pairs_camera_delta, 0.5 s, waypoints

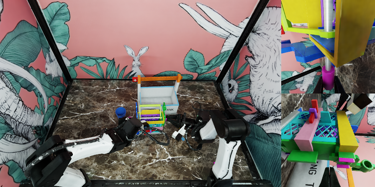R 157 141 899, -96 -20 21, -4 -63 -77, 0. L -79 140 855, -6 -34 94, 0 94 34, 16. Camera 887, 1 -64 -76

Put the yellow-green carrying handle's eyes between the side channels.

R: position x=-2 y=+10 z=+5 rotation rx=-2.2 ry=-0.1 rz=-0.4 | L: position x=+0 y=+0 z=+0 rotation rx=-0.1 ry=+0.4 rz=-0.5 grip=-14
